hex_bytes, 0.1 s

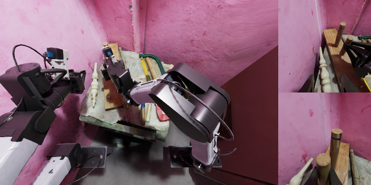R -148 434 359, -50 15 85, 87 4 50, 18. L -232 370 247, 8 48 87, 100 0 -8, 44. Camera 561, 1 91 40, 100 -1 0

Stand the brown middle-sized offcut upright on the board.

8067FF802800800800FFF80080080080080080082A
